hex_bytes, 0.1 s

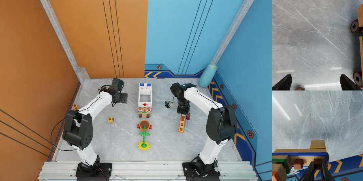R 317 760 451, 33 95 2, 31 -12 94, 13. L -127 735 548, 4 86 51, 100 -1 -7, 84. Camera 871, -1 76 65, 100 1 0

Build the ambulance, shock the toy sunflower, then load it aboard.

7A086684F7BE7E1971FFF8008008008008008001A8
